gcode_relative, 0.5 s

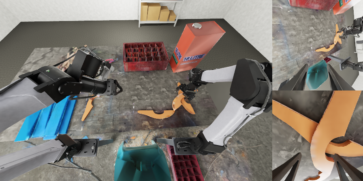R 336 -371 48, 0 1 -100, -81 -58 0, 82. L 258 99 293, 29 -50 -82, -19 -87 46, 49. Camera 50 9 683, 46 -2 -89, -1 -100 2

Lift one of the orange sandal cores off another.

T1 G91 G1 X-0.6 Y-0.8 Z-13.9 A0.1 B-0.1 C-0.5 S56.9
T2 G91 G1 X-0.1 Y0.1 Z-0.3 A0.0 B0.0 C0.0 S47.9
